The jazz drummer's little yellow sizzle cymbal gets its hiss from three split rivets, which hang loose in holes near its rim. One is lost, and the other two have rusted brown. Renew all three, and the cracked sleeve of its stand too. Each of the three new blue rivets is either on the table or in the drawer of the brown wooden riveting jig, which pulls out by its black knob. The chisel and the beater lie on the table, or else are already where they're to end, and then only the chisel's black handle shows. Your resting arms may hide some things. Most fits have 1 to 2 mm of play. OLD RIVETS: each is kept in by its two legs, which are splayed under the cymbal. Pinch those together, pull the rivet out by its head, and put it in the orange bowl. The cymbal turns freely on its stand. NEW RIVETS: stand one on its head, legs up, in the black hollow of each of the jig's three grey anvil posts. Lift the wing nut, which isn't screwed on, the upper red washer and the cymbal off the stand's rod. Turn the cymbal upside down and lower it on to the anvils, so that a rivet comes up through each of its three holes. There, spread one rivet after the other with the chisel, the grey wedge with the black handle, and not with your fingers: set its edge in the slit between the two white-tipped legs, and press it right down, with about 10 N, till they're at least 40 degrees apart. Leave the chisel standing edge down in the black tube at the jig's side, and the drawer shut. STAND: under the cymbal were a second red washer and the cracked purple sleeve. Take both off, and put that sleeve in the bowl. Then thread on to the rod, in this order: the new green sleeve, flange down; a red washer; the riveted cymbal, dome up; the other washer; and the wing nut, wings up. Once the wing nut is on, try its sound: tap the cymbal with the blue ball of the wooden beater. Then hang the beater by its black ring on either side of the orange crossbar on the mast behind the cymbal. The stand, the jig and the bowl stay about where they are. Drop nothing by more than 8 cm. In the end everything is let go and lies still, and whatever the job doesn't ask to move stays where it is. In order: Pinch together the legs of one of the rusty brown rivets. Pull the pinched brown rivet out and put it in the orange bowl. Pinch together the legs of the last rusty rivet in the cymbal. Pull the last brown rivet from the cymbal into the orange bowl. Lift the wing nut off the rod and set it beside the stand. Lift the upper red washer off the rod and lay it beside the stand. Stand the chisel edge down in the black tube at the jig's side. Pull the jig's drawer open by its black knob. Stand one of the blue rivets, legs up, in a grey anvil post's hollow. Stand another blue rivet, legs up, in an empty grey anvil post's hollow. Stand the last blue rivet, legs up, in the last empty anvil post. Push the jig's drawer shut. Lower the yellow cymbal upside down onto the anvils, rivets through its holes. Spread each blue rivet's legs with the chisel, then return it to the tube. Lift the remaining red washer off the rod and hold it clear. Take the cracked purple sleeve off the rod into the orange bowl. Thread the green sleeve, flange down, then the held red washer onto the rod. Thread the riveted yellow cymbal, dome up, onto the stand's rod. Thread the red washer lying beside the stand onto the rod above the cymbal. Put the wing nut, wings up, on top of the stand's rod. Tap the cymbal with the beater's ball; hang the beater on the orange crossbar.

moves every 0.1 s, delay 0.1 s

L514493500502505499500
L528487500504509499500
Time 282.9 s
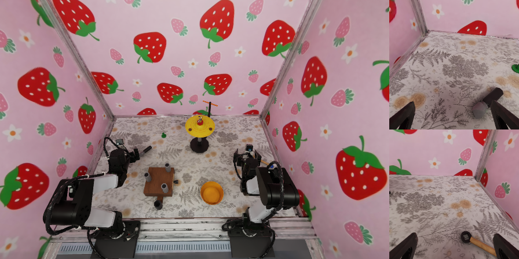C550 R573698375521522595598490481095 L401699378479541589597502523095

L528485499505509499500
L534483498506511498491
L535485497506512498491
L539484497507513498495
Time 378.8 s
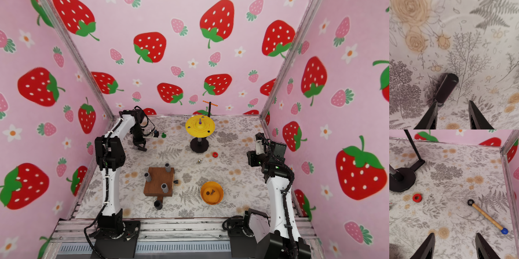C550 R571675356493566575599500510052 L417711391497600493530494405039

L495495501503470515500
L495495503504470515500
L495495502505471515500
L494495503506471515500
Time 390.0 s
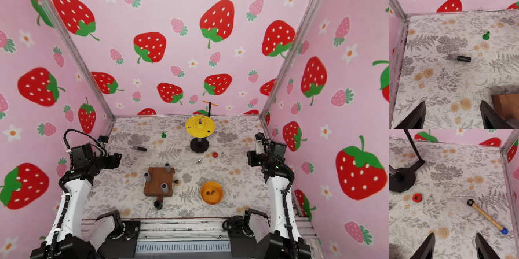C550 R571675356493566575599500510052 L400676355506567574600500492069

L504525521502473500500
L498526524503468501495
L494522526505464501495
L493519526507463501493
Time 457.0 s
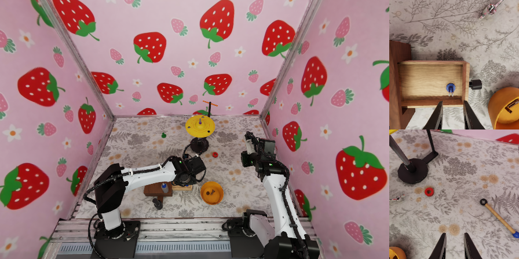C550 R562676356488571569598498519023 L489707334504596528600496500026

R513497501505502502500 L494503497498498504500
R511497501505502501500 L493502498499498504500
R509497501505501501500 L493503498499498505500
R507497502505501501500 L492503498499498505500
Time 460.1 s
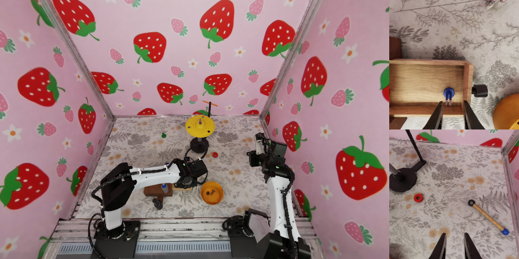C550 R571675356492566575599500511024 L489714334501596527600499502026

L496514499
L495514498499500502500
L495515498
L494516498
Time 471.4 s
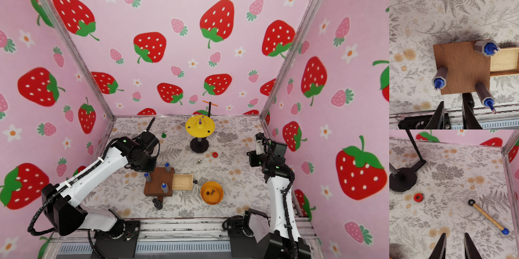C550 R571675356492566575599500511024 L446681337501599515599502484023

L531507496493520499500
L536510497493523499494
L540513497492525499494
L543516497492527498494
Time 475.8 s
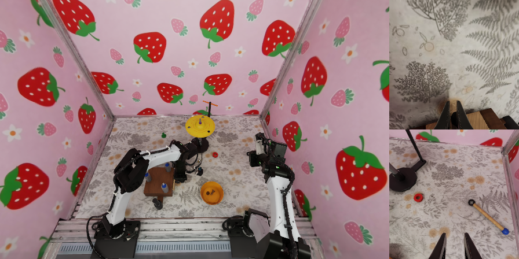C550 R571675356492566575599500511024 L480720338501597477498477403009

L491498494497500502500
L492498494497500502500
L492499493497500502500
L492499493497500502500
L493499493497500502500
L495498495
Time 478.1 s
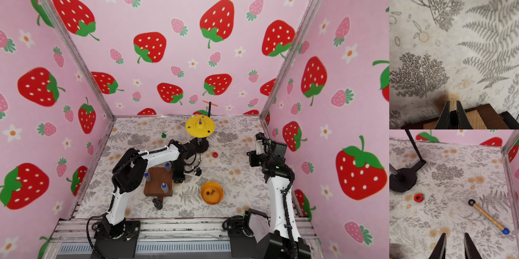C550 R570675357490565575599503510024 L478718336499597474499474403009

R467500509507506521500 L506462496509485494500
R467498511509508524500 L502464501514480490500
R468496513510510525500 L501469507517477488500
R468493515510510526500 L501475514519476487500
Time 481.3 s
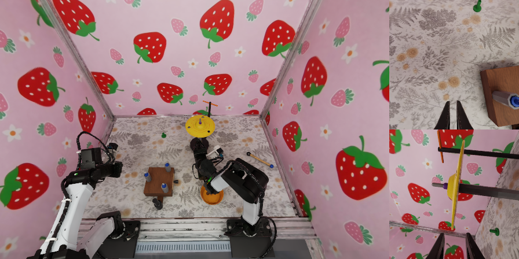C550 R503676376487489598506599512028 L406682344509579561599498487009

R497500499 L485474535519499501500
R497500499 L487475534518500502500
R497501499 L488475533518500502500
R496501499 L488475532517500503500
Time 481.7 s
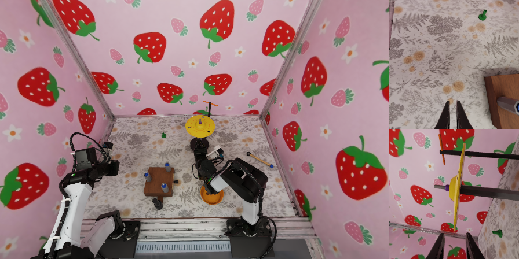C550 R503675376488487598504599513028 L403681346508576564600497491009

R497500499 L487475531517499503500
L488476531517500503500
L490476530516500503500
L492476529516501504500
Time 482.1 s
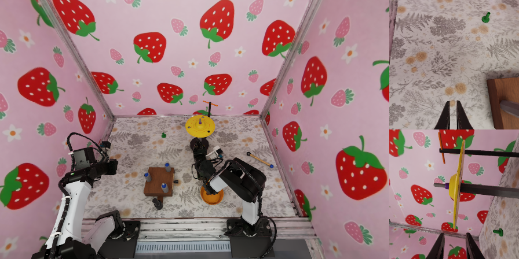C550 R503676376488487598503599513028 L400681347508575565600495493009

L494476528515501504500
L494476528515501504500
L494476528515501504500
L494476528515501504500
L494476526515501504500
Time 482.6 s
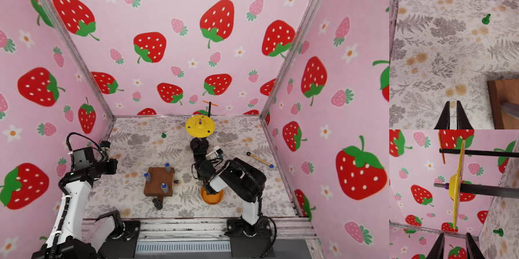C550 R503676376488487598503599513028 L400681348508575566600495493009

L495476523514501504500
L495478520513501504500
L496481517511501504500
L496484513509500503500
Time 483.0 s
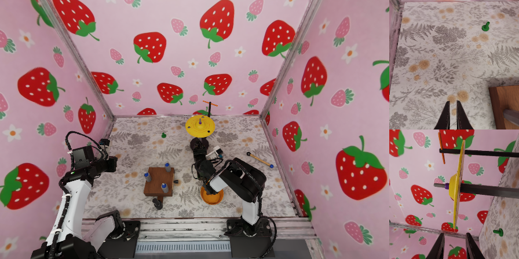C550 R503676376488487598503599513028 L399679351508571570600497492009

L497488510507500502500
L498491506504500502500
L499494503
L499497501
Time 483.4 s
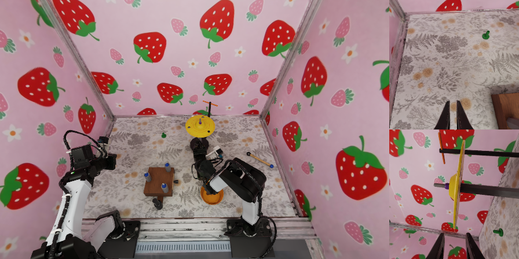C550 R503676376488487598503599513028 L399676354506567574600499492009

hold
hold
hold
R499500509499500499500
R498499516
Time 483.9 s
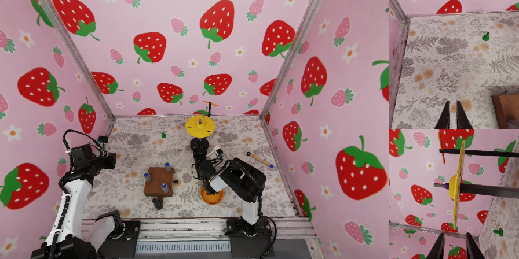C550 R503675376488487598503599513028 L398675355506566575600500492009

R498500520498499499500
R499504519498499498500
R499509517497499497500
R498510514497499497500
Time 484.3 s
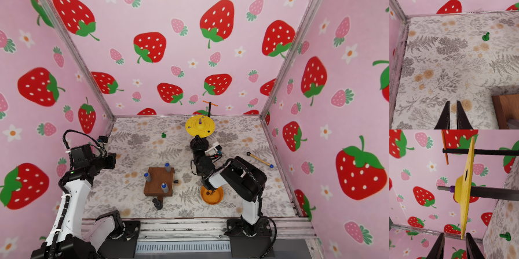C550 R502672381488485598501599515028 L398675355506566575600500492009

R498512512497499497500
R499512512497500497500
R500511512497500497500
R501509513498500498500
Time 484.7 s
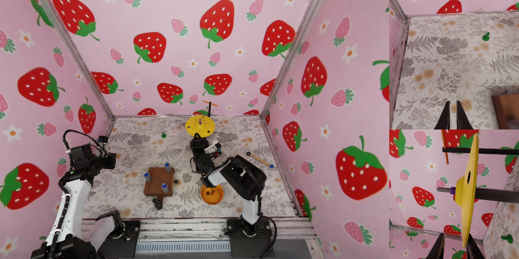C550 R501671383488486598501599515028 L398675355506566575600500492009

R501510512498500498500
R501511509498500498500
R501511507497500498500
R501511505497500498500
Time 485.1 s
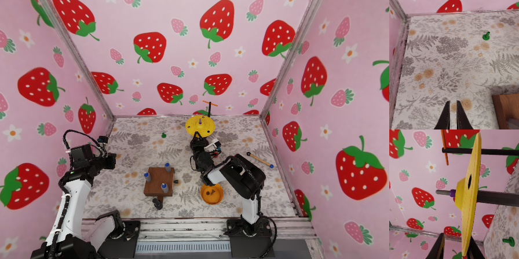C550 R501671385488486598501599515028 L398676354506566575600500492009

R501510505498500498500
R501509505498500498495
R501509505498500498495
R501508504498500498495
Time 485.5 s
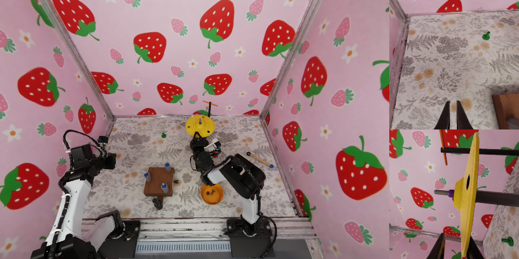C550 R501672386489486598502599514024 L398676354506566574600500492009

R501507502499500498495
R500504501499500499495
R500502500500500499495
R500500500500500500495
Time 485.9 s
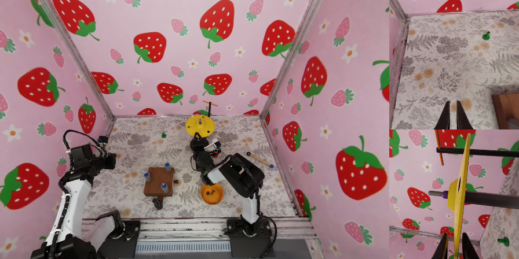C550 R501674386488488599503599512018 L398676354506566574600500492009

R500500500500500500495
R500500500500500500495
R500500500500500500495
R500500500500500500495
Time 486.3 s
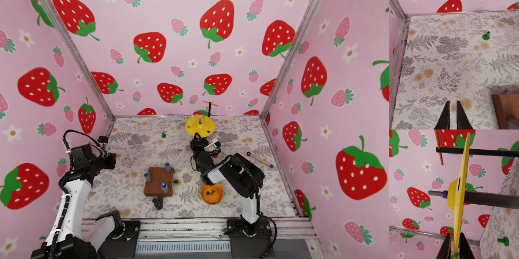C550 R501674386488488599503599512011 L398676354506566574600500492009

R500500500500500500495
R500500500500500500495
R500498500501500500495
hold
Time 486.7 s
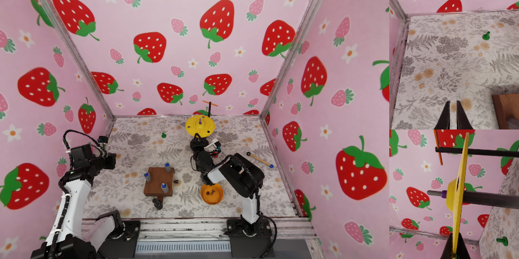C550 R501674386488488599504599512006 L398676354506566574600500492009

hold
R500498500501500501508
hold
hold
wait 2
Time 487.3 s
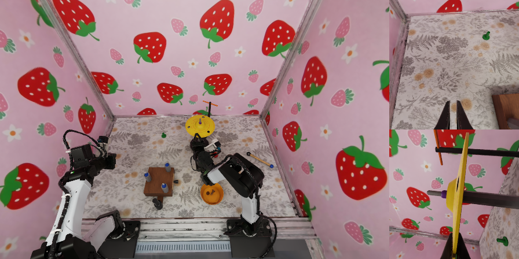C550 R501674386488488599503599512006 L398676354506566574600500492009

hold
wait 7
R500492500498500498490
R499486501496500496495
R499474501496500496496
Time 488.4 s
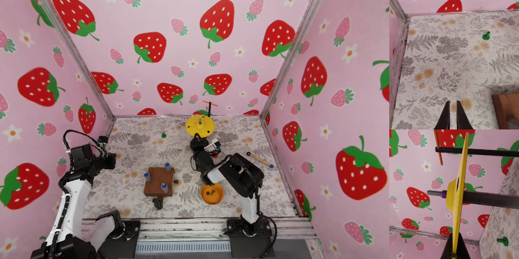C550 R501674386488489599504599512006 L398676354506566574600500492009

R500464500497500498496
R500454499
R500450499
R501445498503499503496
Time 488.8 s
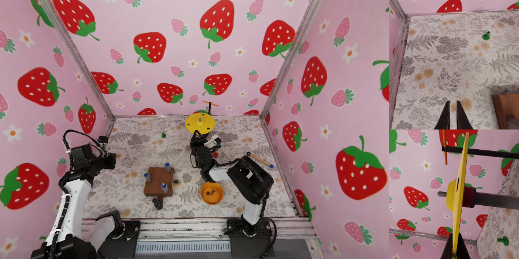C550 R501667387488493599507599508005 L398676354506566574600500492009

R501442497505499504496
R502457496504499503496
R503473496503500502496
R503487497
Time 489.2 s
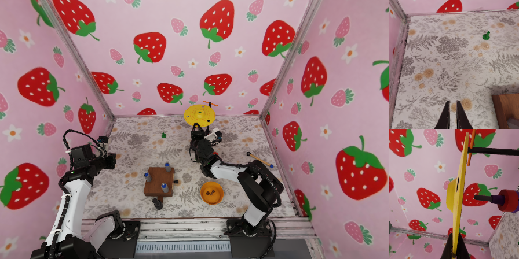C550 R501653387488488599503599512005 L398676354506566574600500492009

R502491497
R502490497
R503489497
R503489497
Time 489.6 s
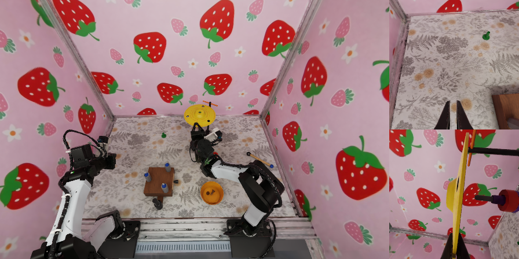C550 R500654387488489599504599511005 L398676354506566574600500492009

R502488497
R502491498
R501495499
hold
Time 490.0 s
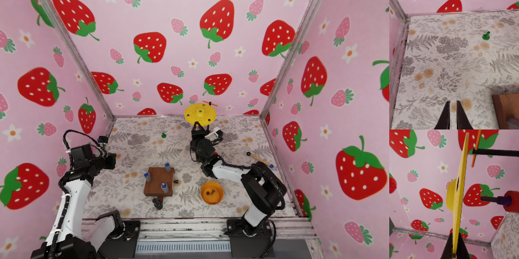C550 R501651386488488599503599513005 L398676354506566574600500492009

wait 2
R497488497503500496496
R494478493506500492496
R492471489510500486496
R491468486513500482496
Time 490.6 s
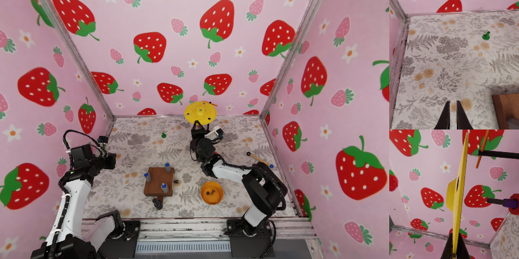C550 R501648386488486598508598515005 L398676354506566574600500492009

R489472483516500479496
R488473482517499478496
R487475481518499477496
R487478480519498477496
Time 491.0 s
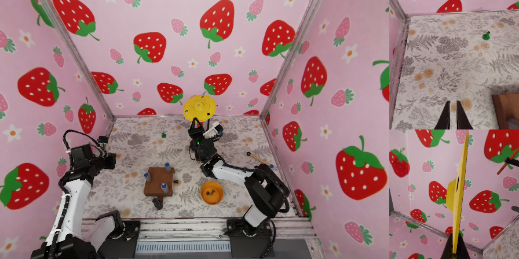C550 R499639383485476596527592527005 L398676354506566574600500492009

R486482479519498476496
R486486478519498476496
R486490478518498475496
R485492477518498475496
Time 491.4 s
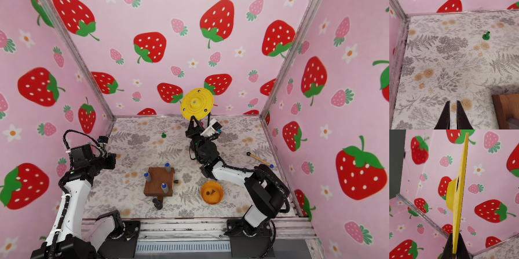C550 R496632378478463590549576543005 L398676354506566574600500492009

R485494477518498475496
R485495477518498475496
R486497477518498475496
R486499478518498475496
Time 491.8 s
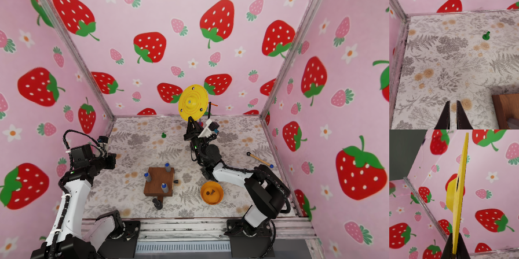C550 R493629374468455584565554553005 L398676354506566574600500492009

R486501478518498475496
R487503478518498476496
R487506478518498476496
R487507479517498476496
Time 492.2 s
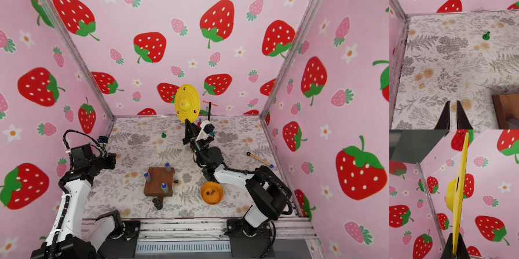C550 R490628369458451577573531560005 L398676354506566574600500492009

R488509479517499476496
R489511480517499476496
R490515481517499476496
R490517482517500475496
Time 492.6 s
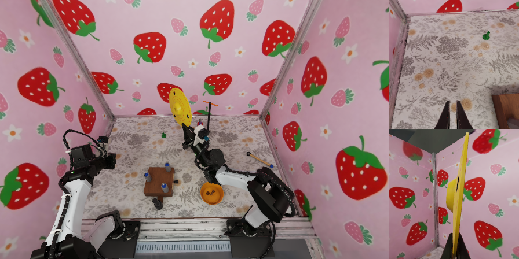C550 R486628363444451567577499564005 L398676354506566574600500492009

R490520482517500476496
R489521481516500476496
R489525482516500475496
R490528484515500475496
